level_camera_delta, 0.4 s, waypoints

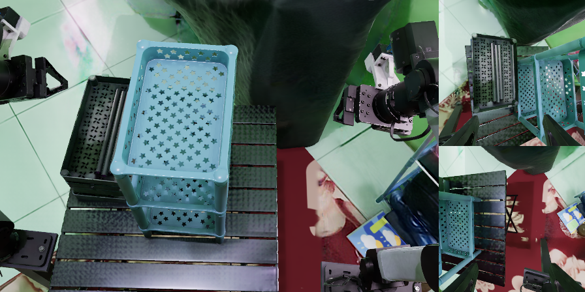R 259 710 435, -27 92 29, 96 29 -3, 78. L -299 644 461, 42 81 42, 91 -40 -14, 72. Camera 988, 0 88 47, 100 0 0

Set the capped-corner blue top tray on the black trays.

R422511493492496524492 L587477464499491470489
